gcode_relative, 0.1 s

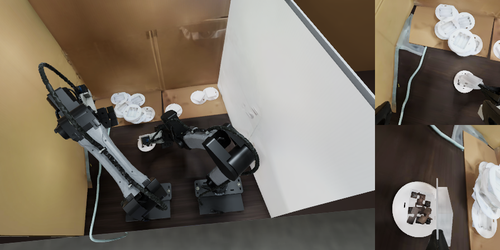R 234 117 79, 29 73 -62, 85 10 51, 1. L 201 264 313, 55 15 -82, 25 -97 0, 93. Camera -182 -25 923, 48 -2 -88, -9 -100 -3

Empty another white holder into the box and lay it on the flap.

T1 G91 G1 X-2.4 Y-0.8 Z-0.8 A0.6 B-3.3 C2.0 S0.0
